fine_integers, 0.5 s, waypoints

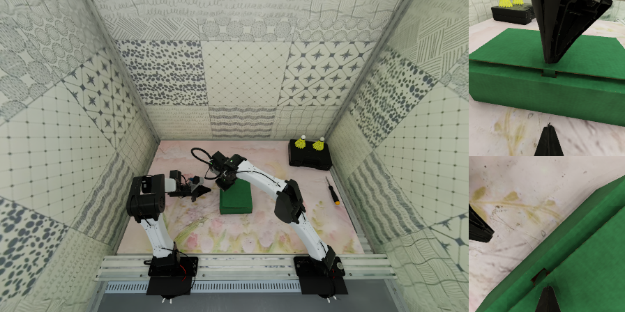R 343 100 89, 17 19 -97, 74 -67 0, 0. L 331 184 58, 16 -96 -25, -98 -17 2, 0. Camera -94 53 859, 63 0 -77, 0 -100 0
34250,10038,8922,-27527,-12259,-3531,0,33146,18400,5779,15390,-12698,11758,0

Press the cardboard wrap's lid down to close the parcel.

34013,9780,7444,-27694,-12334,-3096,0,33146,18406,5766,15393,-12702,11752,0
